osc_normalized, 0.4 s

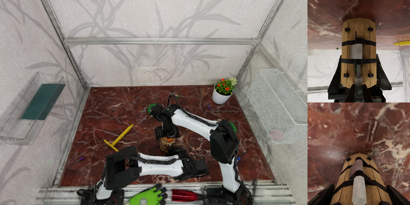R 274 -18 76, -1 0 -100, 14 -99 0, 79. L 206 -29 119, 85 15 -51, -17 98 0, 10. Camera -124 66 885, 63 -1 -78, -1 -100 1

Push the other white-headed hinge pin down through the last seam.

[0.000, 0.000, 0.000, 0.000, 0.000, 0.000, -0.54, 0.000, -0.001, -0.070, 0.008, -0.004, 0.015, 0.92]
